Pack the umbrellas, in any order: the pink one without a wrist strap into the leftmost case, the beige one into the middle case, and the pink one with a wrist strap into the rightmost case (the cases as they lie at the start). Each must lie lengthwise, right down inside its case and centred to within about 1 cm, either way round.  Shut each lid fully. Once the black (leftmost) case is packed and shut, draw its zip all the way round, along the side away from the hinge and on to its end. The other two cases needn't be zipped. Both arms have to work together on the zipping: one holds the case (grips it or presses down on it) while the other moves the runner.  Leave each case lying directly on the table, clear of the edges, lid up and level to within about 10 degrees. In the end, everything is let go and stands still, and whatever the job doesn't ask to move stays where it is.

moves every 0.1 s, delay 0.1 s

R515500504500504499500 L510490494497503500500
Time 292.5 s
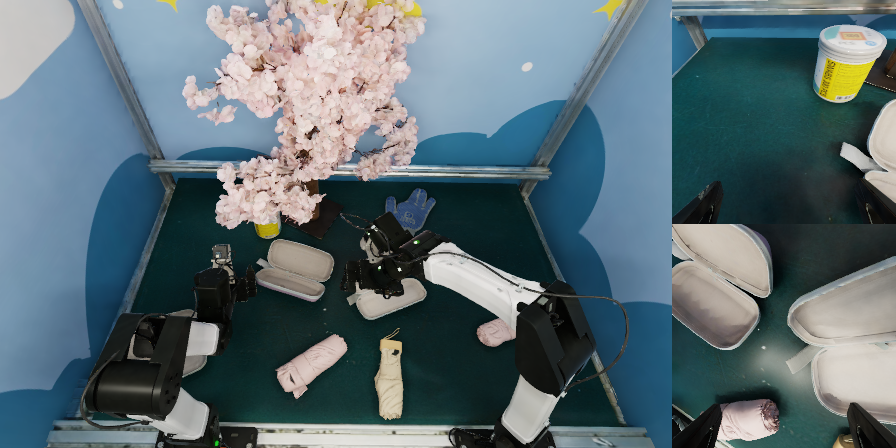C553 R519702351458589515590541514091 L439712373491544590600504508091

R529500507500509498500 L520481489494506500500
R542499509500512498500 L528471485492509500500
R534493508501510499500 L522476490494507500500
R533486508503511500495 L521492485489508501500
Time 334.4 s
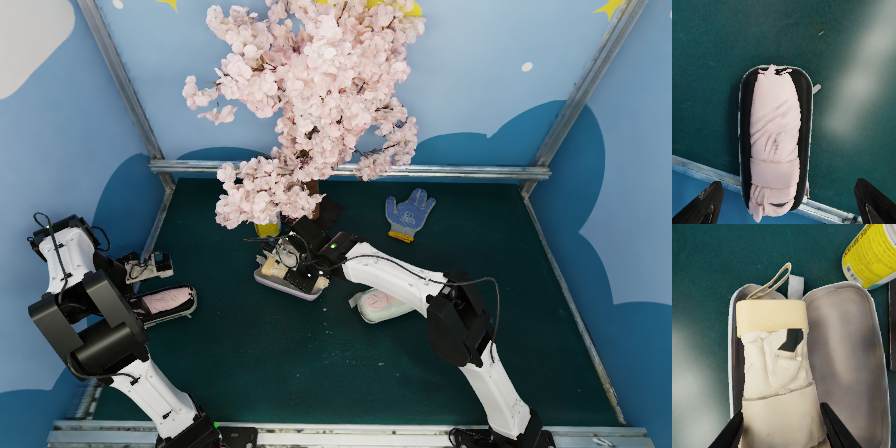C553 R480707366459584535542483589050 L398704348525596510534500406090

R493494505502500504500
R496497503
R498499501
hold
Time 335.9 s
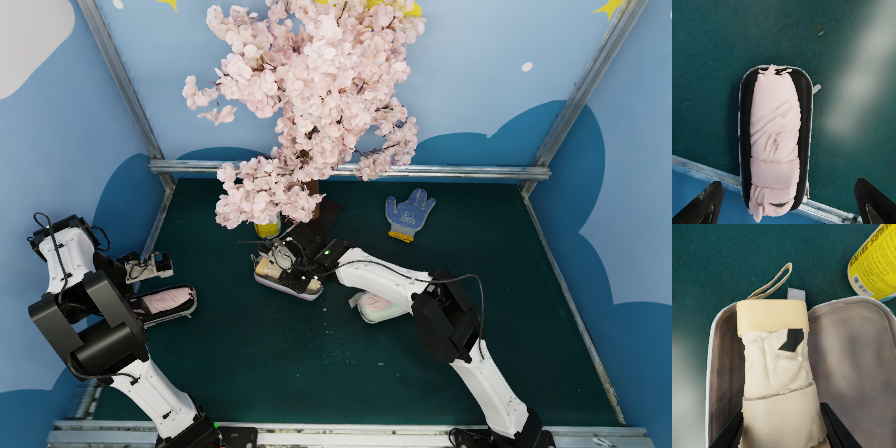C553 R475716370455581537544483588049 L398704348525596510534500406090

R500518492
R498513490
R496511488
R497511487
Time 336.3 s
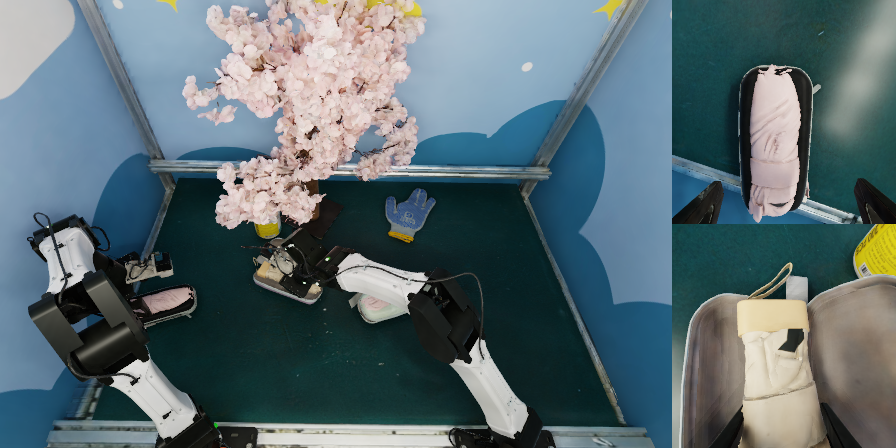C553 R475720370455581539545483588049 L398704348525596510534500406090

R498512485
R498511486
R499510487
R500511485
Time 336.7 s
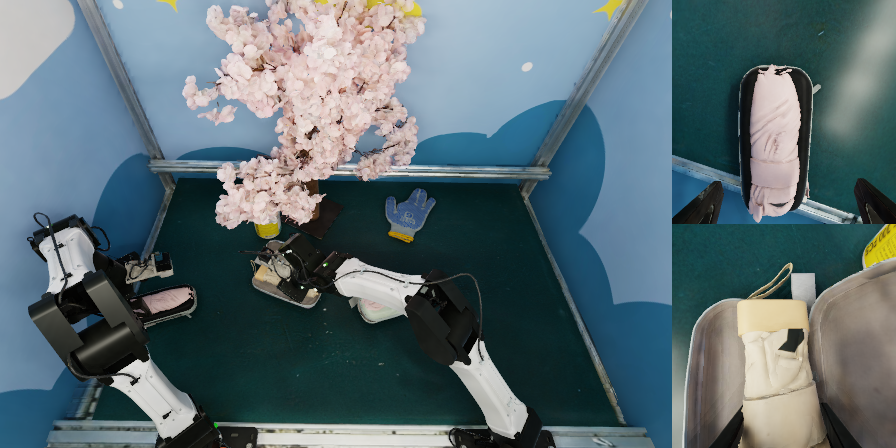C553 R474721368455580539545483587049 L398704348525596510534500406090

R500513484498501497500
R501512485498501497500
R502512485498500497500
R503511487498500497500
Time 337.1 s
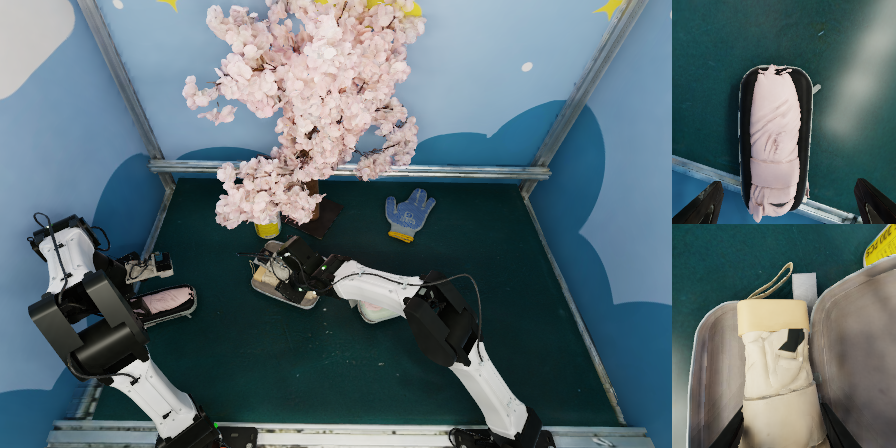C553 R473721368455579541546482587049 L398704348525596510534500406090

R504511487498500497500
R504511487498500496500
R504511487498500496500
R505510488497500496500
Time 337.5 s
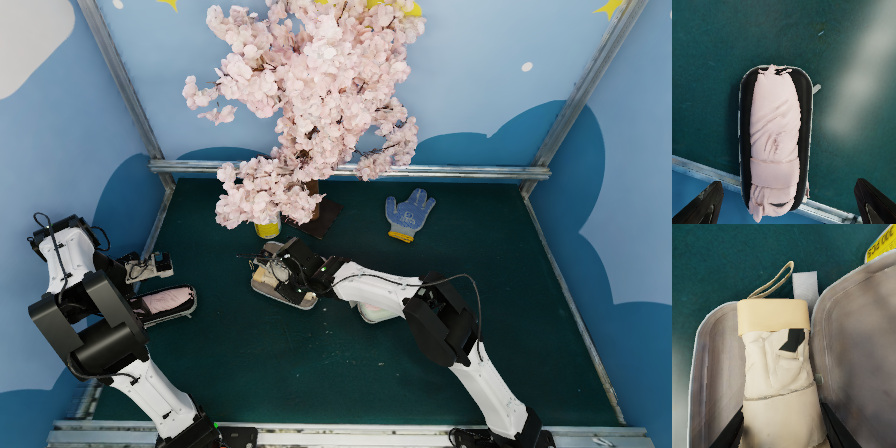C553 R472722367454579541547481587049 L398704348525596510534500406090

R505509489497500496500
R506508490497500496500
R506507491497499496500
R506507492496499497500
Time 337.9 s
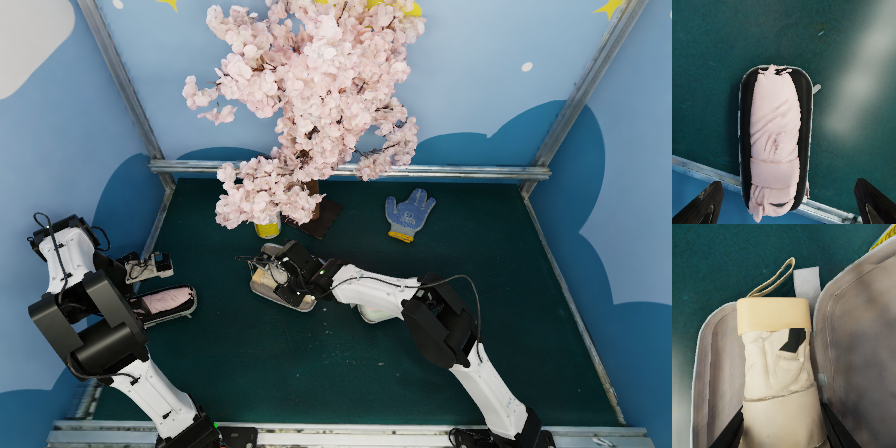C553 R472722366455579542547481586049 L398704348525596510534500406090

R506506493496499497500
R505506494497499497500
R504506495497500498500
R503505497
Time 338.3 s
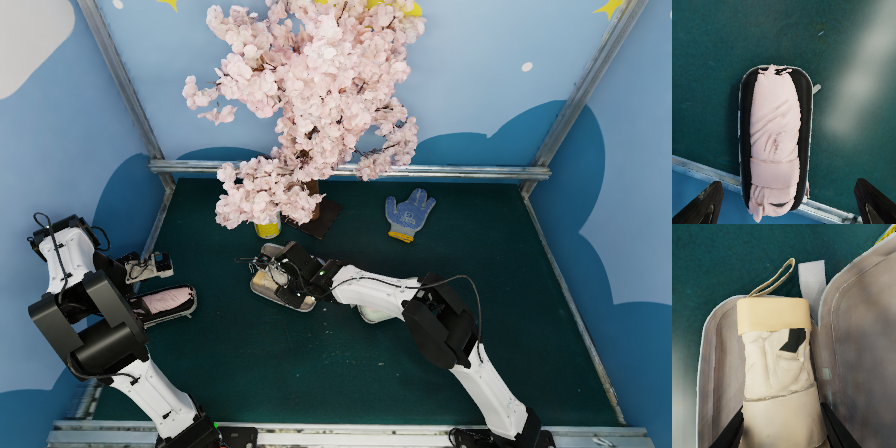C553 R473723365456580541546481586049 L398704348525596510534500406090

R502504497
R502504498
R502504498
R502504498
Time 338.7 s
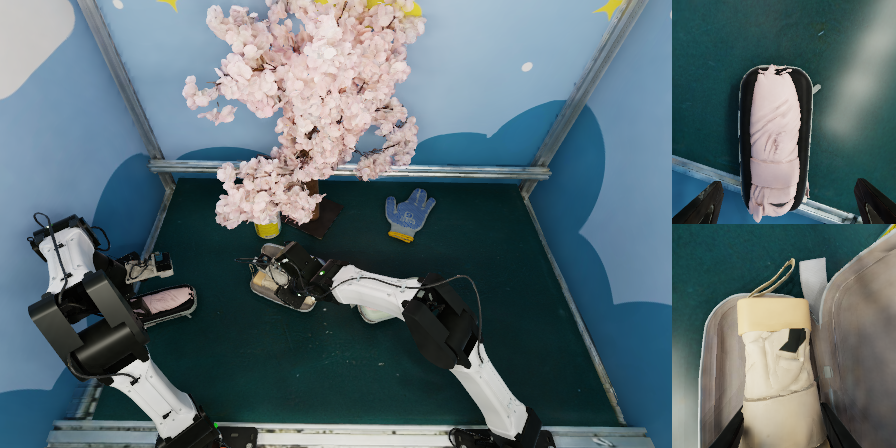C553 R473723365456580541547482587049 L398704348525596510534500406090

R502503499
R501503499
R501503500
R501503500
R501503500
R501503500
R501503500
R501503500
R501503500
R501503500
R501503500
R501503500500499499514
R500503500500499499512
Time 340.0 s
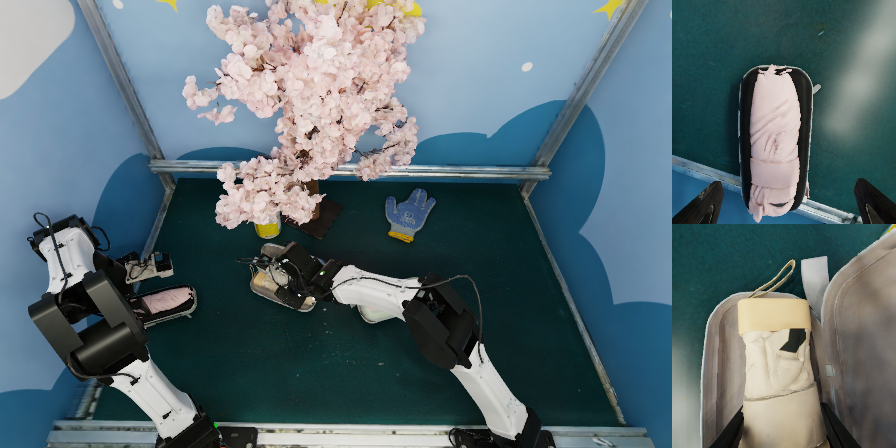C553 R473723365456580540547482587051 L398704348525596510534500406090

R500503500500499499507
R500503500
R500482501
R500461501
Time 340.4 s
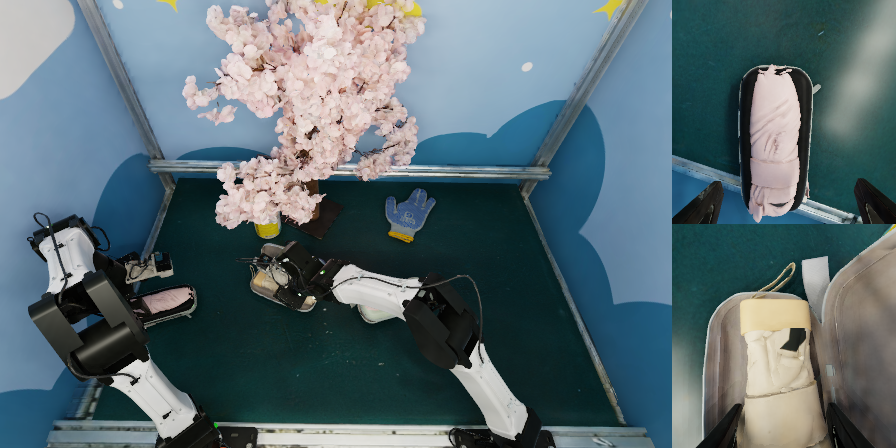C553 R473723364456581539546483587060 L398704348525596510534500406090

R513456499501499501495
R522452501504499506495
R527447503507498511493
R529445508509498515490
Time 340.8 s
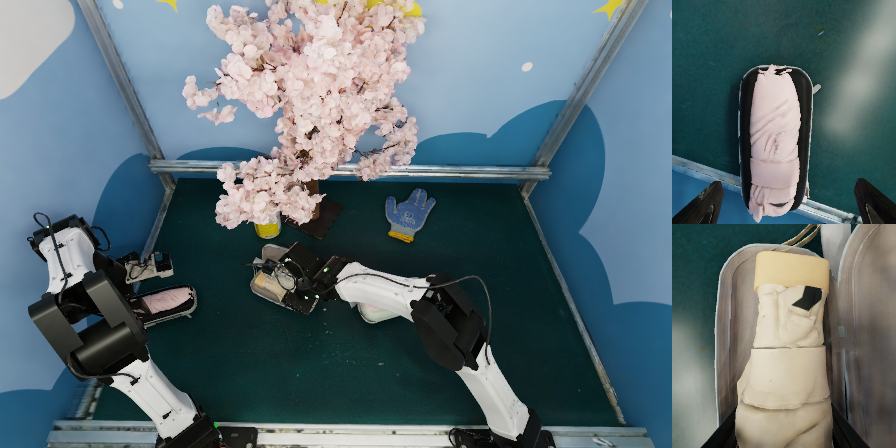C553 R481723357463588530543487589055 L398704348525596510534500406090

R525444517512498519490
R521444521514497521490
R521446525516497522490
R520447528518496524490
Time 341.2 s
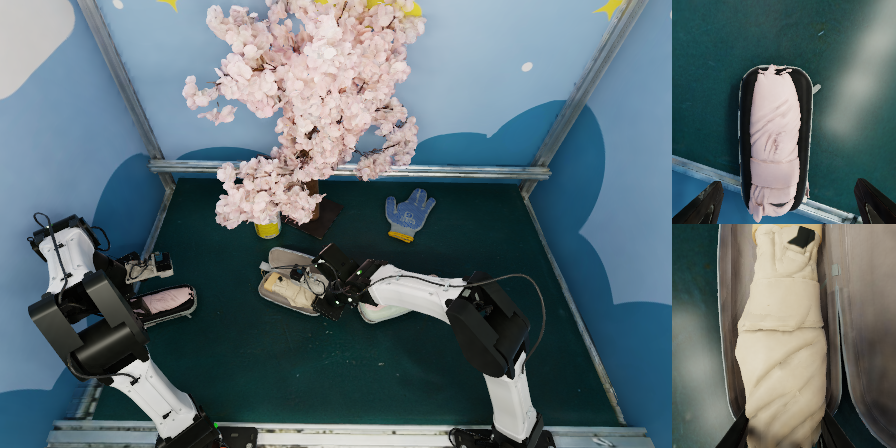C553 R497721352460588524541493591042 L398704348525596510534500406090

R519446531519496525490
R516445541521495528495
R512443551524495530495
R499442549525496527495
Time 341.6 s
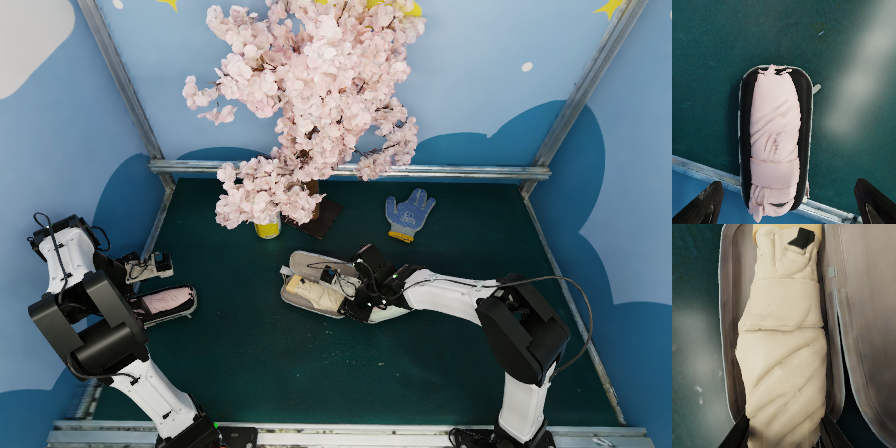C553 R511722352450584522539499592041 L398704348525596510534500406090

R498443549525496524505
R494444555526496524500
R489443550525496522500
R486444547525498519500
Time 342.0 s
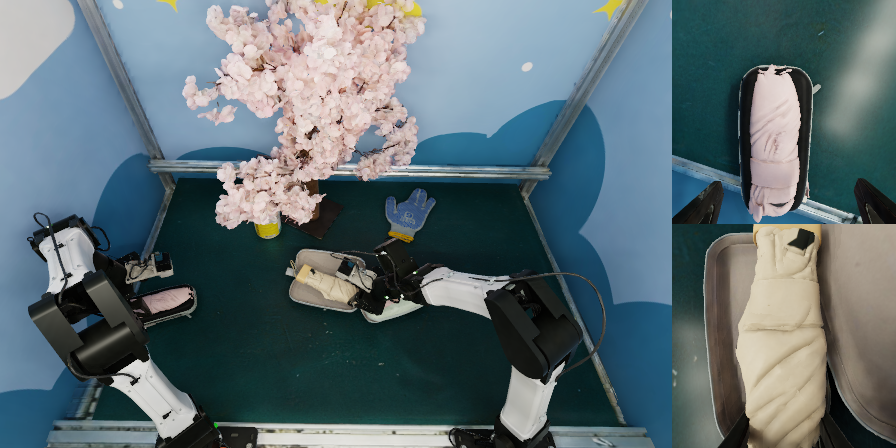C553 R517720358440577523538501593041 L398704348525596510534500406090

R485449552526497519500
R486451560526496521500
R486451558525497520500
R489450553525499516500
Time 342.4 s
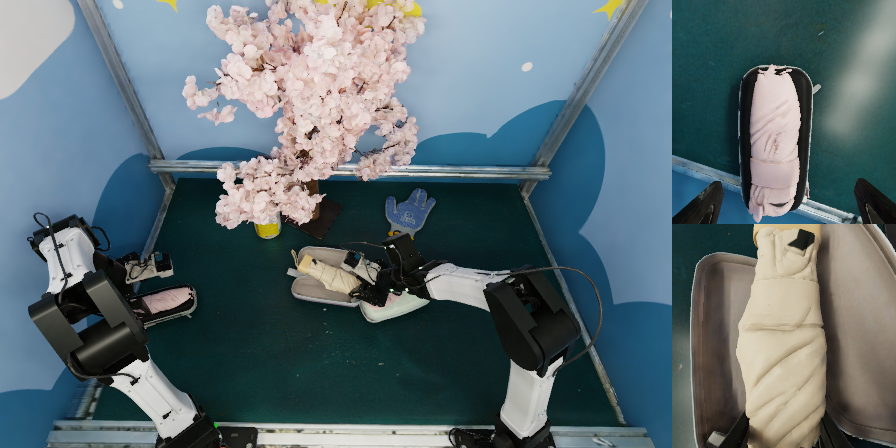C553 R517719363433570524535501594041 L398704348525596510534500406090

R490451558526500515500
R487451566527499516500
R488451564526500516500
R490449553525501514500
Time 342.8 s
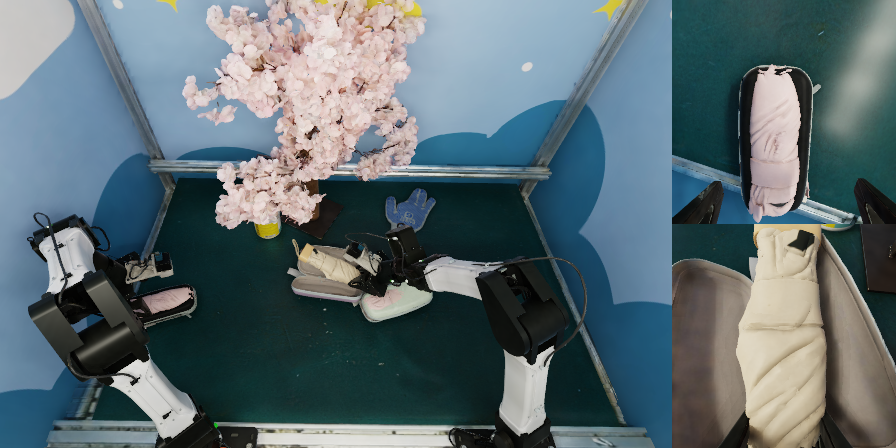C553 R517720371429565526534500594041 L398704348525596510534500406090

R490449553525500514500
R489449548525500513500
R489448547525500513500
R492448539524501511500
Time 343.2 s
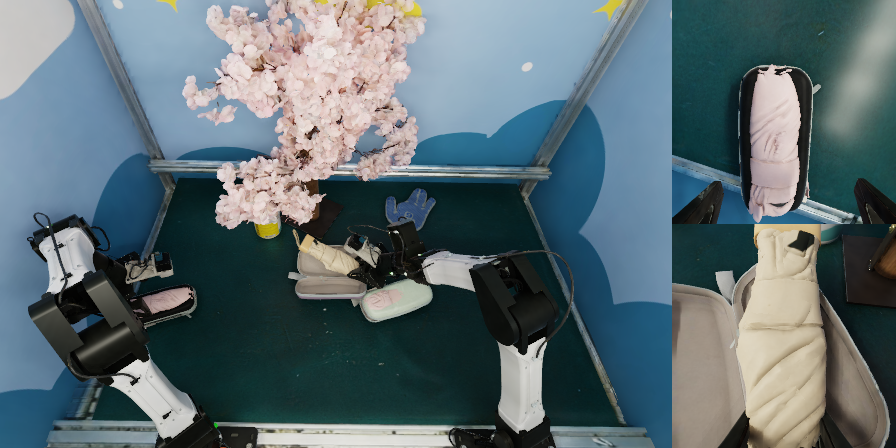C553 R516720377427562528534499594041 L398704348525596510534500406090

R491448537523501511500
R480450541523501511500
R468451545523501511500
R458455546522501510500
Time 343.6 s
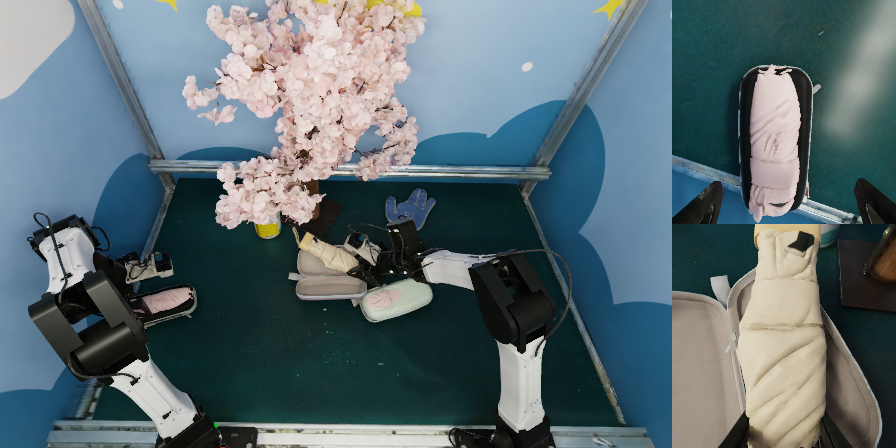C553 R515719379426561529534497594041 L398704348525596510534500406090

R453460542520501509500
R450462537518502509500
R452464536517502509500
R467463532516504508500
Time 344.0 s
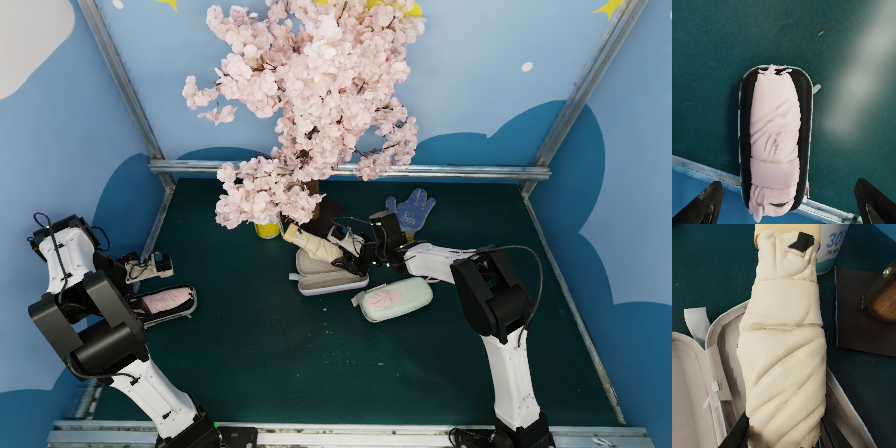C553 R504719386424558530532493594041 L398704348525596510534500406090

R480462529515504508500
R489460526514505508500
R490458526515504509500
R485453513515504509500
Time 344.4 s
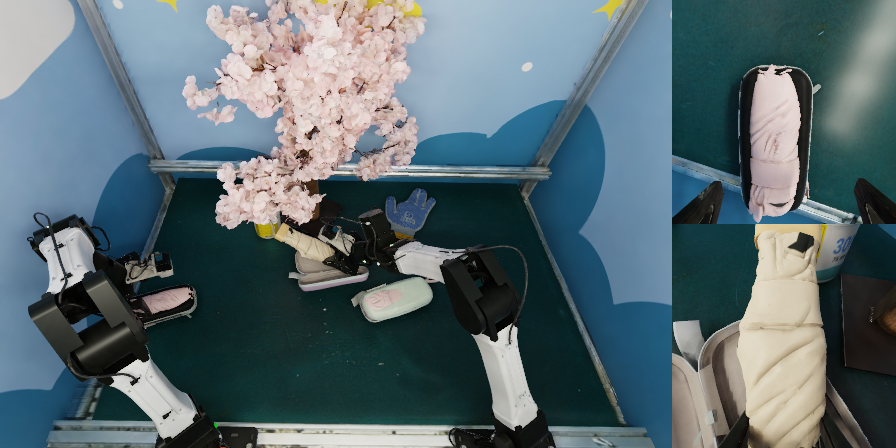C553 R500721387425559530532493594041 L398704348525596510534500406090

R480448499516504509500
R479448497516503509500
R476444485516502510500
R475442481516501510500
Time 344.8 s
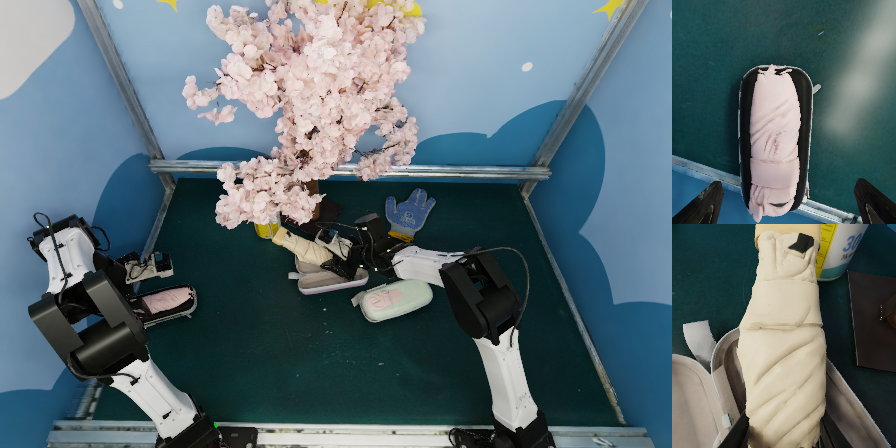C553 R497721383426560531533492594041 L398704348525596510534500406090

R480443489516502511500
R478441487516502512500
R476441486516503513500
R479443490516503512500
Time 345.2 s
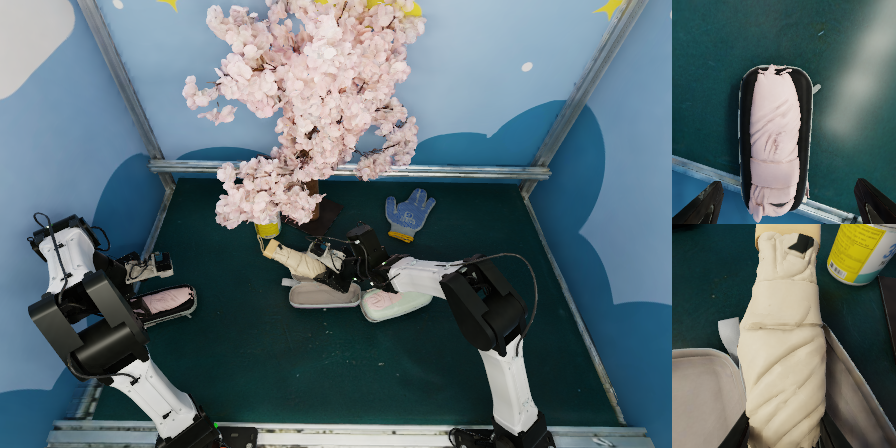C553 R494720372427561530532492594041 L398704348525596510534500406090

R475446486516503513500
R474449484516503514500
R478451490516504514500
R478459490515503513500
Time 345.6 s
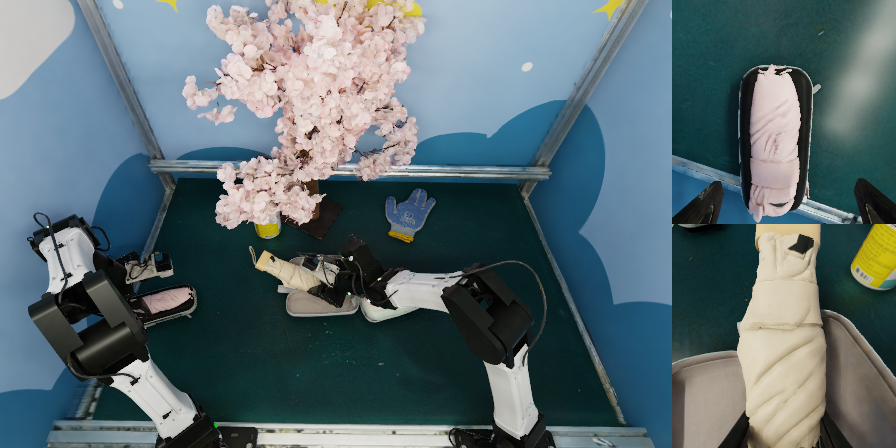C553 R490719363427561531532490594041 L398704348525596510534500406090

R478467490514503513500
R479473489513504513500
R478476489513504514500
R482484492511503513500
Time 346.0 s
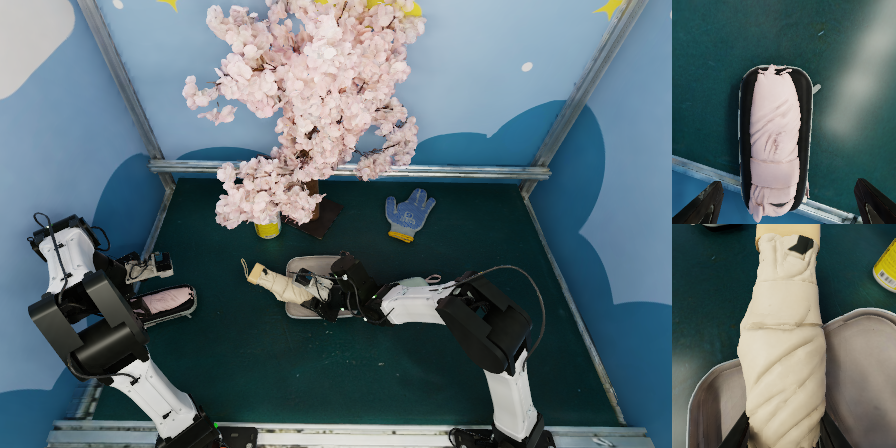C553 R486721355427560532532488594041 L398704348525596510534500406090

R483486501512503513500
R487486506510503512500
R489486507509503510500
R492487506507503508500
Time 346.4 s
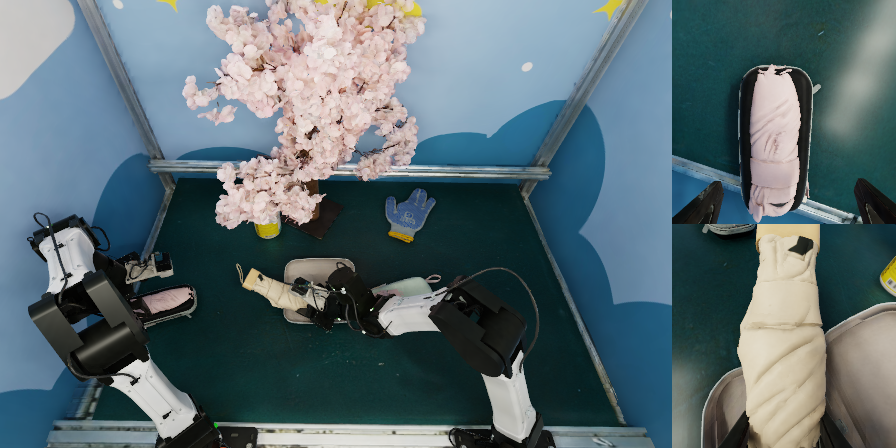C553 R483722352424555535533486593041 L398704348525596510534500406090

R493487505507503507500
R493487505507502507500
R493487505507502507500
R501467507505503505500
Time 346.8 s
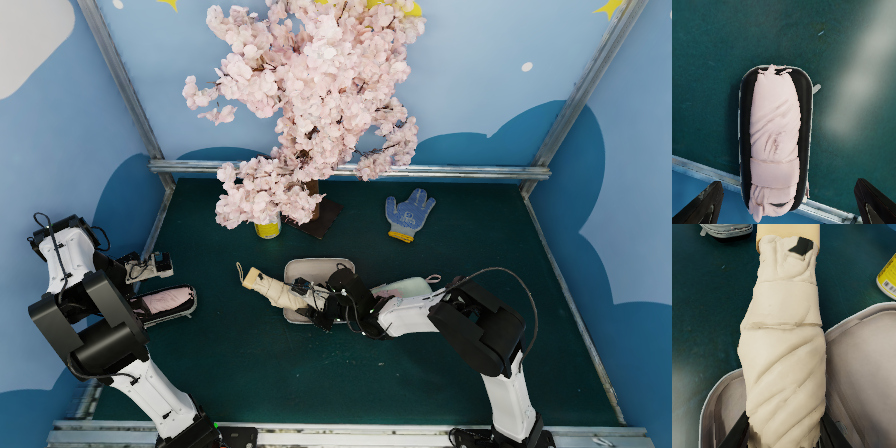C553 R483722352424554536534485593041 L398704348525596510534500406090

R510448509503504502500
R528434512500507498500
R541421517499509497500
R531427520502508501500
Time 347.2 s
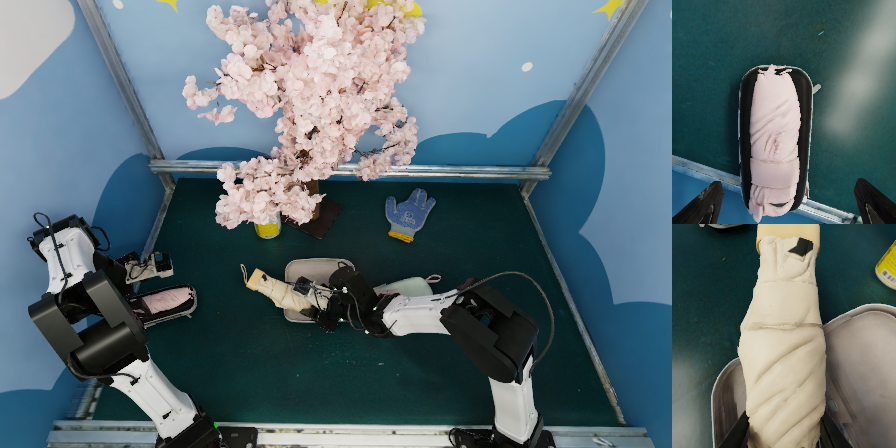C553 R488718351429561536535487593041 L398704348525596510534500406090

R532439522502509501500
R532453518501509499500
R538455516499509497500
R526451517502507501500
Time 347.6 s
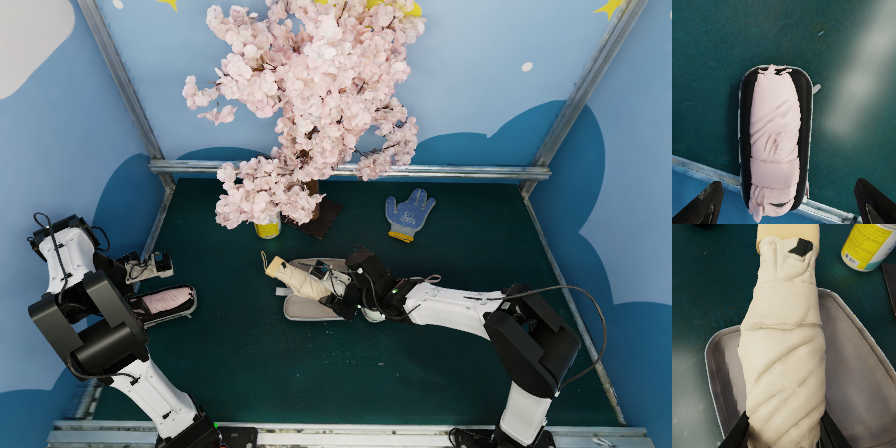C553 R500710352438569537542490590041 L398704348525596510534500406090

R528450519504508502500
R529453518503509501500
R537456517502510499500
R542457517501511498500
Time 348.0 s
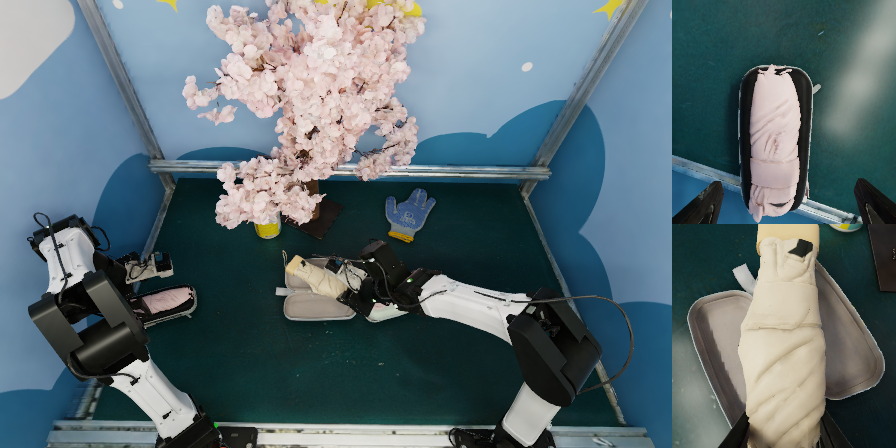C553 R511709353447577536548492587041 L398704348525596510534500406090

R543457516500512498500
R540459514500511498500
R540461511500511498500
R541463509499512497500
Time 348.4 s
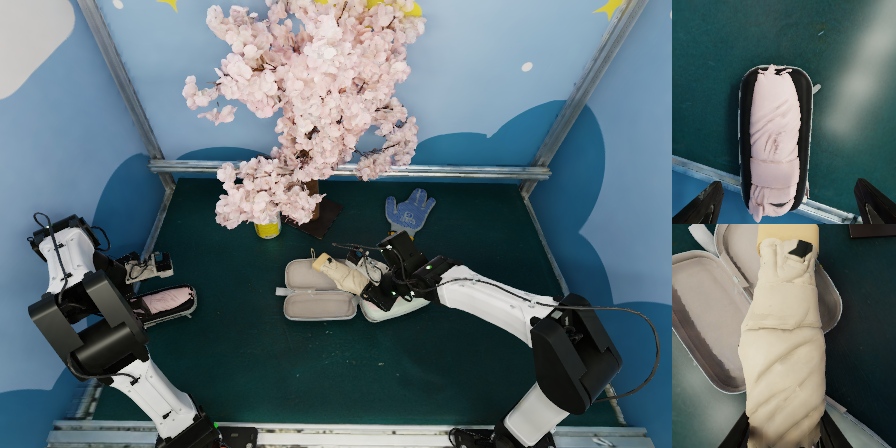C553 R526707354459585533557495582041 L398704348525596510534500406090

R538465507499511497500
R539465506499512497500
R541466504498512497500
R537467504499511497500
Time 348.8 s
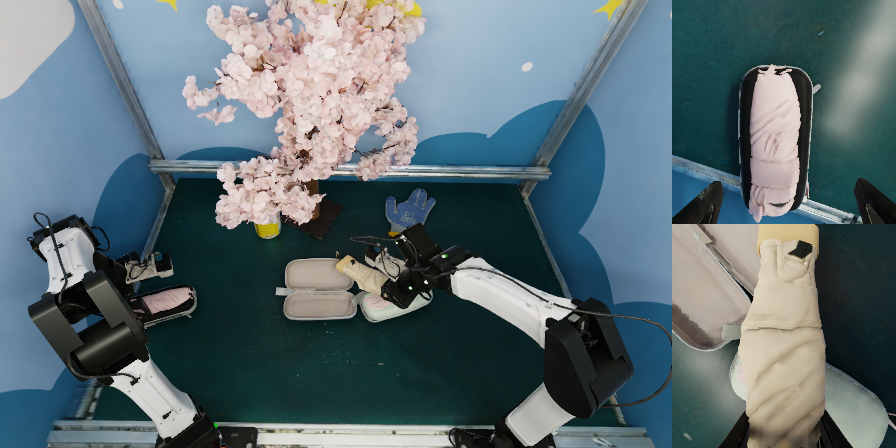C553 R539706352471592528565497576041 L398704348525596510534500406090

R538468502498512497500
R535470500498511497500
R533470499498511497500
R524471501501508499500
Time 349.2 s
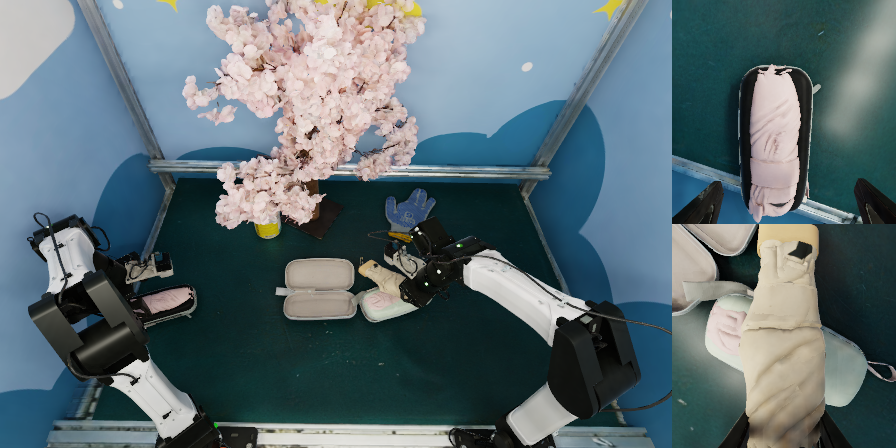C553 R550705350481596520573500569041 L398704348525596510534500406090

R519472502502507500500
R517473502503506501500
R517472503503507501500
R515472505504506501500
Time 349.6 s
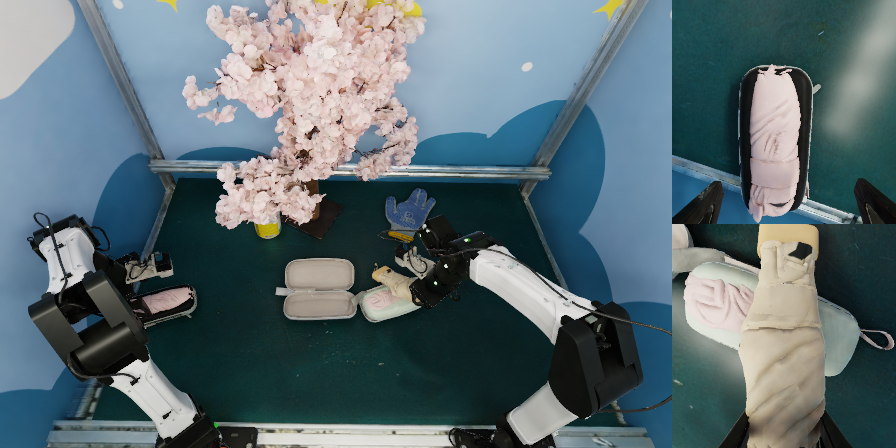C553 R556704347487598514577501564041 L398704348525596510534500406090

R513473505505505501500
R513475504505505501500
R513476503505505501500
R513476503504505500500
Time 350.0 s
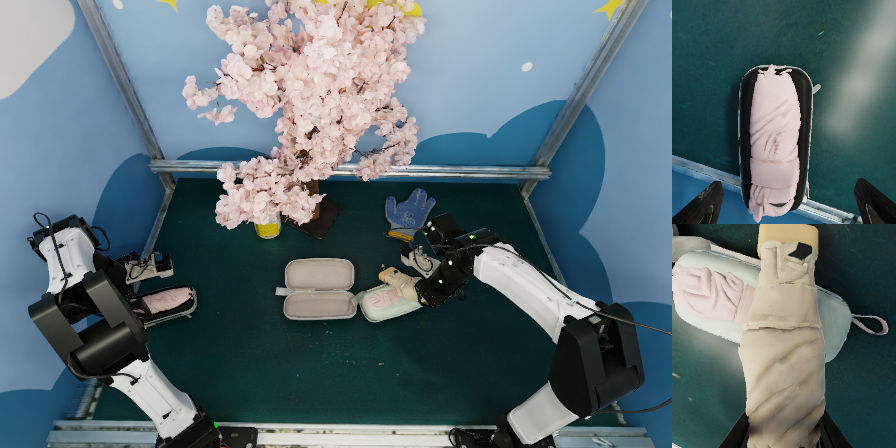C553 R559703347489599512579502561041 L398704348525596510534500406090

R513476502504505500500
R510477503504504501500
R508478504505503501500
R506478505506503502500
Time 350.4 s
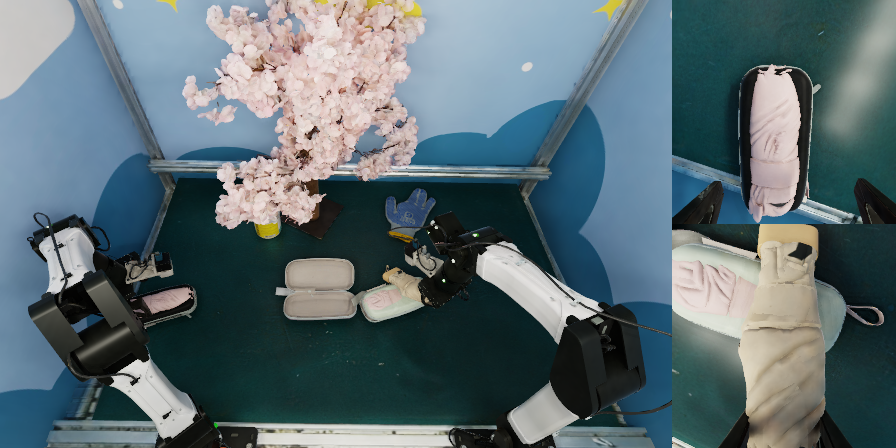C553 R561703346490599511580502560041 L398704348525596510534500406090

R505479506506503502500
R505479506506502502500
R505479506506502502500
R504481505506502502500
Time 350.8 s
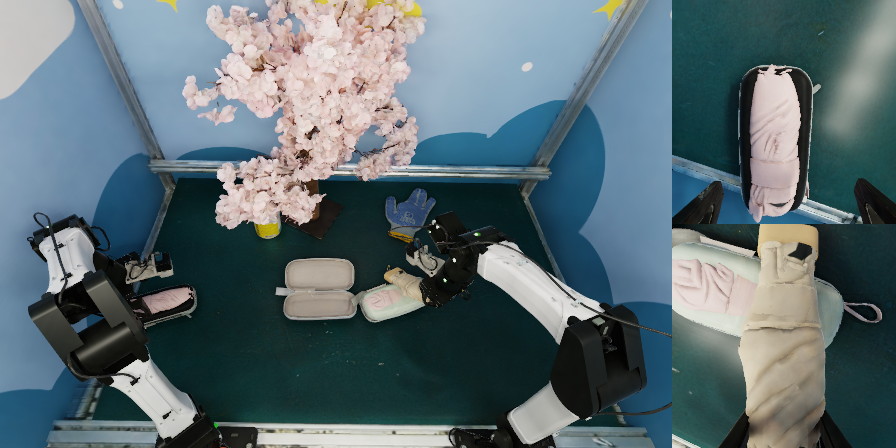C553 R562702346490599511581501559041 L398704348525596510534500406090

R501486505505501502500
R499492504503500501500
R499498503
R499501502
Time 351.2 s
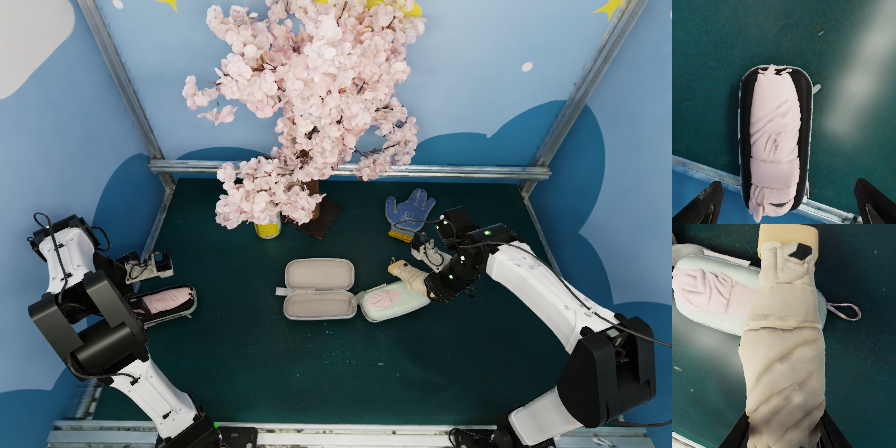C553 R563697347490598516582499558041 L398704348525596510534500406090

R499502501
R499502501
R499502501
R499502501
R499502501
R500502501
R500502501
R500502501
R500502501
R494502490502493503500
R488502478504486506500
R484501467506479509500
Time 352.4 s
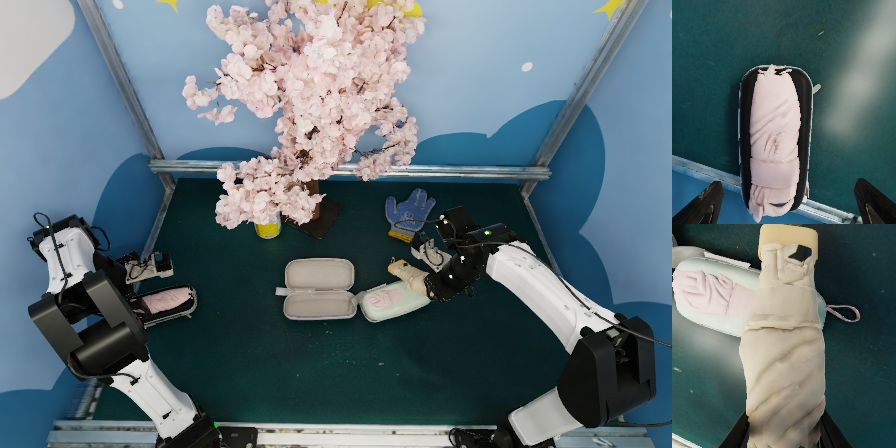C553 R563698346489598516581499559041 L398704348525596510534500406090

R480496460508475512500
R477493462509473514500
R477494464509472514500
R478497464509472514500
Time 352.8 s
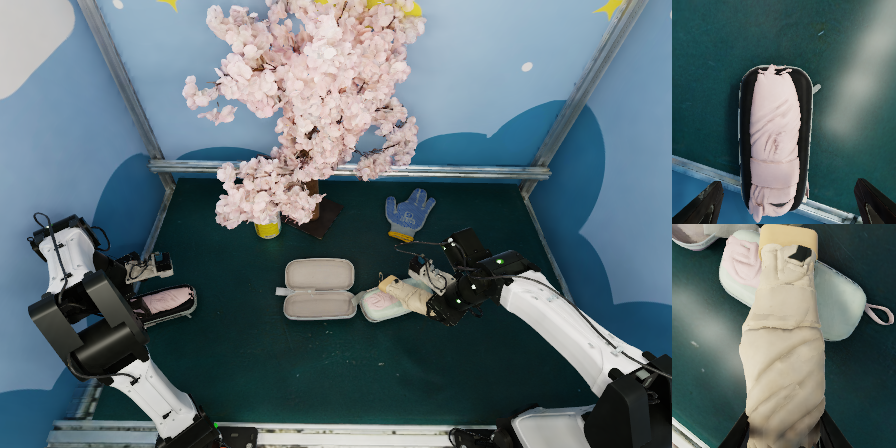C553 R560698335478596519568501573041 L398704348525596510534500406090

R479499463508472515500
R481508463508472515500
R481516464509471516500
R483527468508473515500
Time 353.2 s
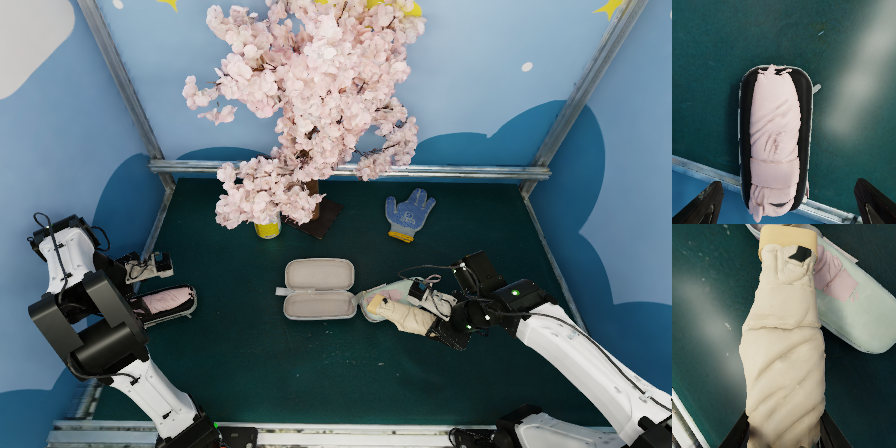C553 R557699326466592520552501585041 L398704348525596510534500406090

R483532472507476514500
R483533478508478514500
R484519487507484512500
R486520495507488511500
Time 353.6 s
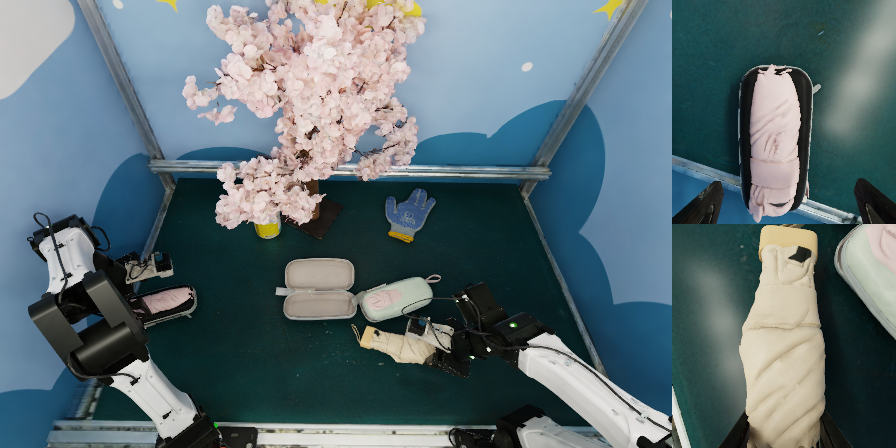C553 R556713315455588514532501595041 L398704348525596510534500406090

R486523501506492510500
R488521500504494508500
R490519498502495507500
R490515499503496507500
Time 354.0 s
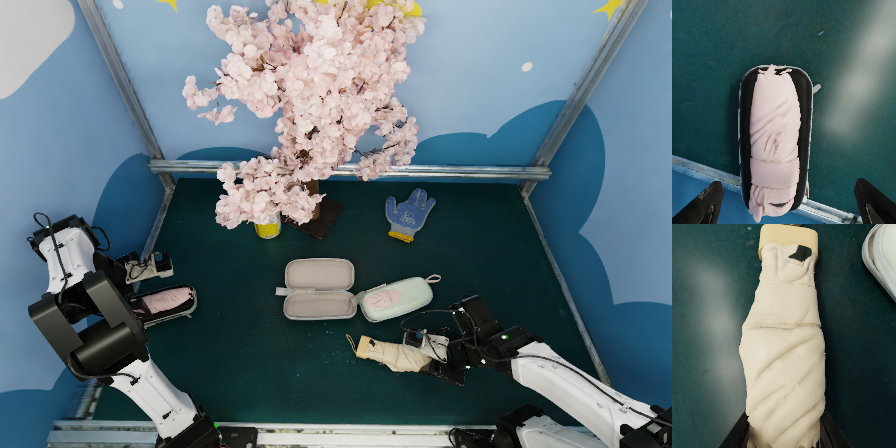C553 R554720315451586515527498596041 L398704348525596510534500406090

R492513496501496505500
R495510494499496504500
R497506493498497503500
R498506491498497502500
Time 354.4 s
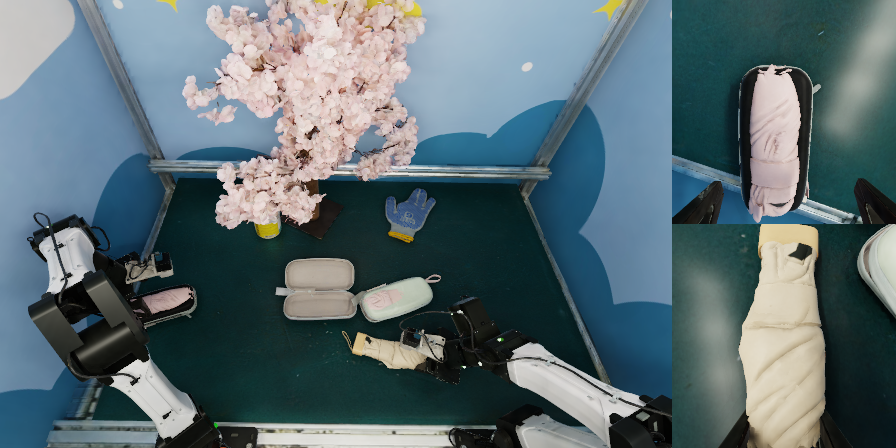C553 R552722317448584518525495597041 L398704348525596510534500406090

R498506490497497502536
R498505490497497502536
R499505490497498502521
R500505491497498500500
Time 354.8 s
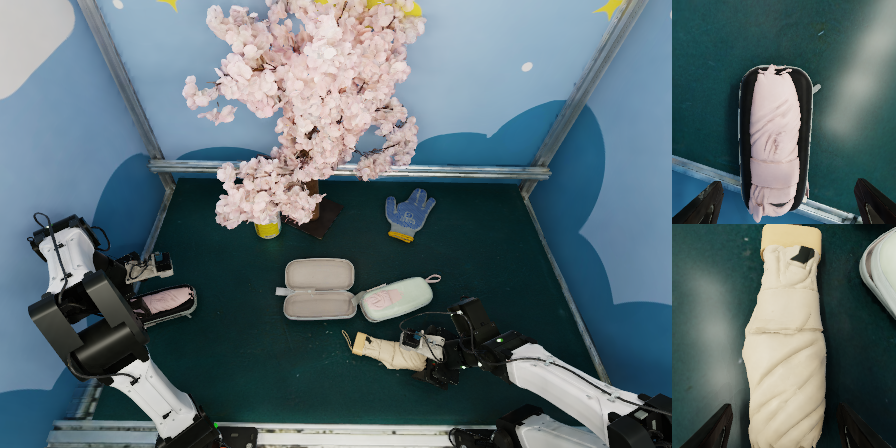C553 R552722316446583517524496597076 L398704348525596510534500406090

R501504494
R501501497
R501501498
R500483498
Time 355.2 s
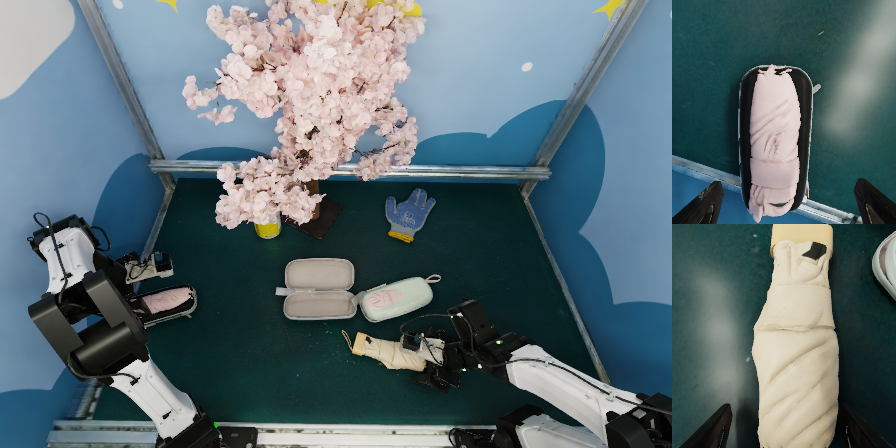C553 R552723315446583515523497597076 L398704348525596510534500406090

R500466499
R488456504499502495500
R478456507497503491500
R479473503494505488500
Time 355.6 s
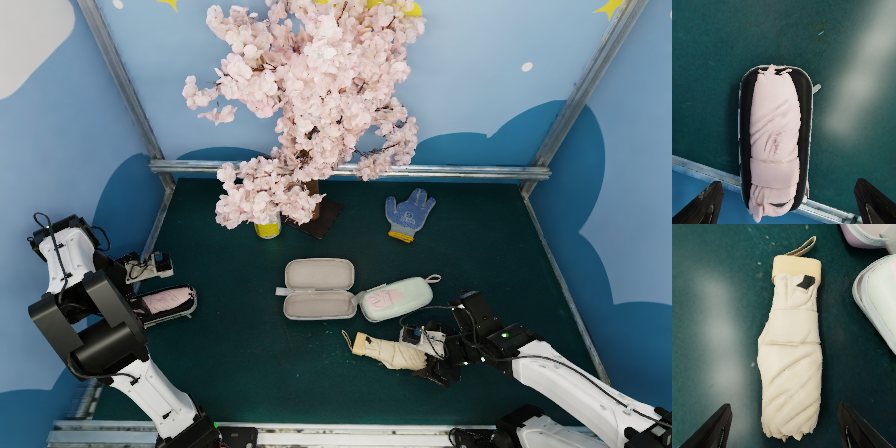C553 R548713316445582515521496598076 L398704348525596510534500406090

R490488503493509486500
R498497503495510487500
R500497505497509489500
R499495507499507492500
